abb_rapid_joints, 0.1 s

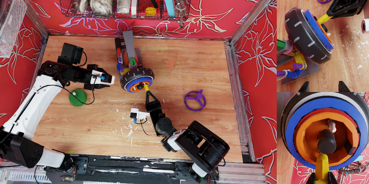R joints 47 105 20 86 26 -102, 325 -69 133, 94 34 2, -9 18 98, 17. L joints -14 94 87 -57 38 81, 342 112 221, 19 -68 -71, -93 11 -35, 37. Camera 24 -38 890, 38 2 -93, 5 -100 -1
T_ROB_R: MoveAbsJ [47.2,105.0,20.1,86.3,25.7,-102.2], vmax, fine, tool0;
T_ROB_R: g_MoveTo 17.4;
T_ROB_L: MoveAbsJ [-14.0,94.1,86.6,-56.7,38.0,81.4], vmax, fine, tool0;
T_ROB_L: g_MoveTo 36.7;

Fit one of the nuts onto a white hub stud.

T_ROB_R: MoveAbsJ [46.6,105.6,21.9,84.6,24.7,-102.3], vmax, fine, tool0;
T_ROB_R: g_MoveTo 0.0;
T_ROB_L: g_MoveTo 36.9;
